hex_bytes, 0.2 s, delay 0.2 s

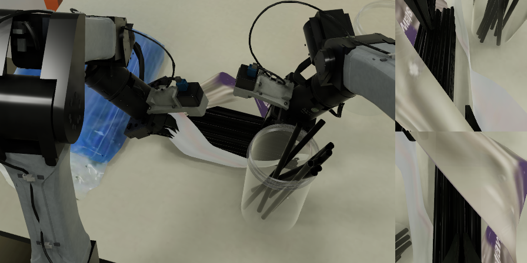R 119 687 485, -48 86 16, 27 -3 96, 6. L -26 688 470, 69 71 -15, -27 6 -96, 13. Camera 752, 0 82 57, 100 0 0

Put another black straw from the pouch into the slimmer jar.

7D786174A8627FB82EFBD800800800800800800E2A
